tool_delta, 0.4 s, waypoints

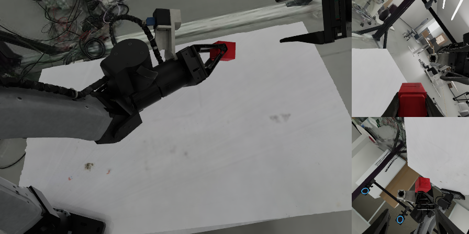R 149 325 336, -81 52 28, 11 59 -80, 64. L 34 382 327, 83 9 54, 39 -78 -48, 31. Camera 562, -11 89 44, 99 12 0

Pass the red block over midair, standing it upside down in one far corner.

R488494518500489509499 L531523511490514495484
